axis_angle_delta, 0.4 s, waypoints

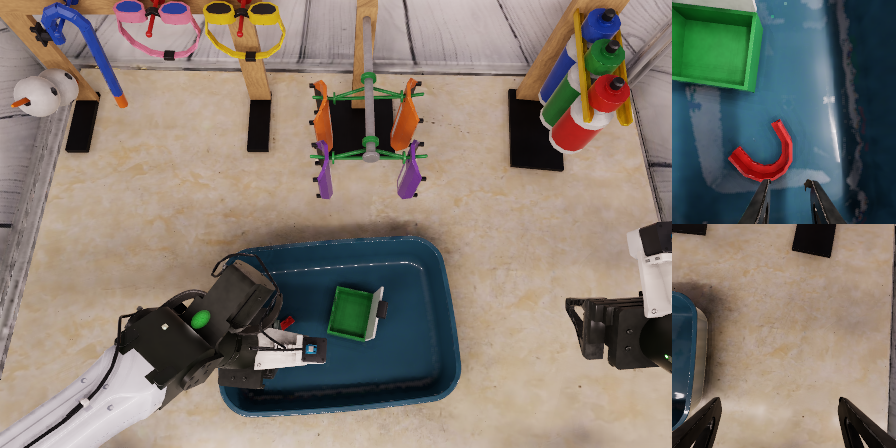R 252 -329 218, 52 6 -85, 10 -100 -1, 87. L 200 86 61, 1 -38 -92, -100 5 -3, 31. Camera 154 -4 754, 34 1 -94, 2 -100 0

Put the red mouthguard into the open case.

right position: 0.0 0.0 0.0; gripper: 8.8
left position: 0.0 -0.8 -2.4; rotation: 0.99 0.13 -0.02 0.4; gripper: 3.1
